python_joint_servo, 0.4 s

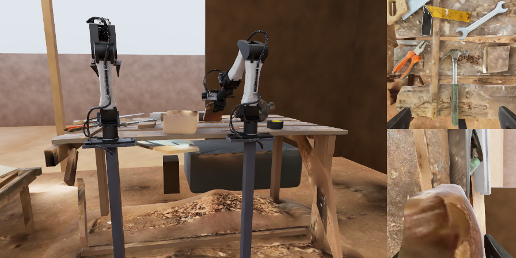R joints 9 83 40 6 -7 -78, 393 -229 111, 77 25 -59, 63 -11 77, 69. L joints 13 78 98 -83 6 12, 278 360 296, 46 1 -89, 1 -100 0, 94. Camera -1000 87 237, 97 -13 -19, -13 -99 -1
right.servo_j([0.152, 1.446, 0.704, 0.098, -0.126, -1.366])
right.gripper.move(0.069)
left.servo_j([0.233, 1.354, 1.704, -1.452, 0.099, 0.201])
left.gripper.move(0.094)

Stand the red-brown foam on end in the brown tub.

right.servo_j([0.166, 1.394, 0.679, 0.107, -0.112, -1.360])
right.gripper.move(0.055)
